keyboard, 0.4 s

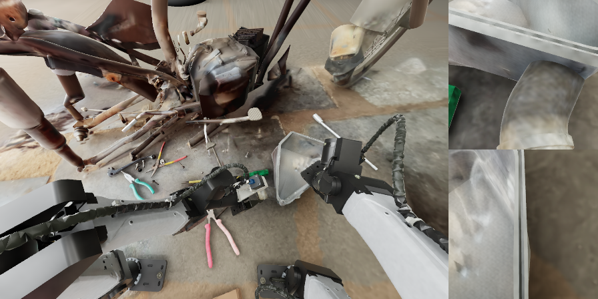R 291 480 174, 35 86 38, 56 14 -82, 5. L 93 499 134, 85 48 21, 24 -1 -97, 49. Camera 560, -2 86 52, 100 2 0

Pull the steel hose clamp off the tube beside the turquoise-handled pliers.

R> d1 f1 x5 L> a21 r12 s4 x5
